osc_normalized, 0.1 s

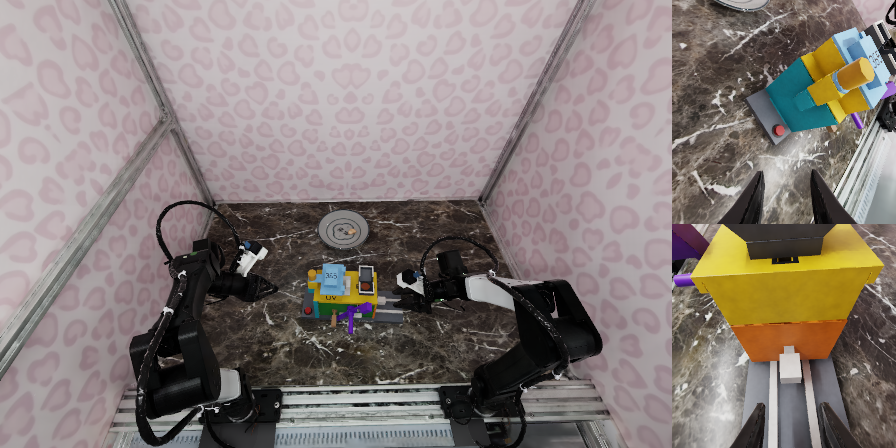R 261 -123 71, 8 85 -52, 99 -11 -2, 35. L 251 240 164, 23 -73 -64, -54 -64 55, 35. Camera -140 64 874, 66 -1 -75, -2 -100 0

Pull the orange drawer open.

[-0.001, -0.001, 0.002, 0.000, 0.000, 0.000, 0.25, 0.006, -0.001, 0.001, 0.006, -0.008, 0.007, 0.24]
